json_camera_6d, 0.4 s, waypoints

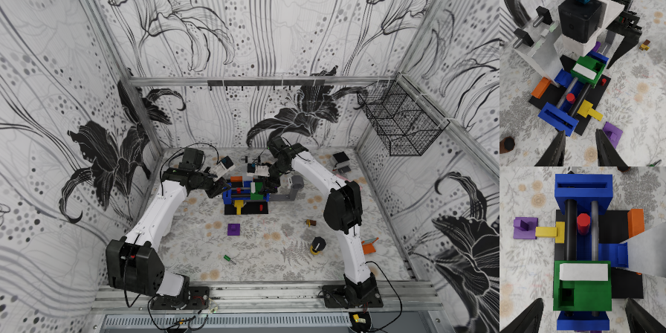R 50 77 913, -53 55 64, -2 -77 64, 83. L -93 69 808, 59 18 79, 51 67 -53, 29. Camera 895, -1 -64 -77
{"right": {"position": [0.050, 0.077, 0.913], "rotation": [-0.848, -0.327, -0.417, -0.021, -0.766, 0.643], "gripper": 0.083}, "left": {"position": [-0.093, 0.069, 0.808], "rotation": [0.623, -0.721, -0.305, 0.515, 0.671, -0.534], "gripper": 0.029}}

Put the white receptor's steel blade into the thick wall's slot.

{"right": {"position": [0.110, 0.051, 0.882], "rotation": [-0.841, -0.320, -0.437, -0.047, -0.761, 0.647], "gripper": 0.083}, "left": {"position": [-0.089, 0.066, 0.804], "rotation": [0.601, -0.734, -0.318, 0.506, 0.656, -0.560], "gripper": 0.029}}
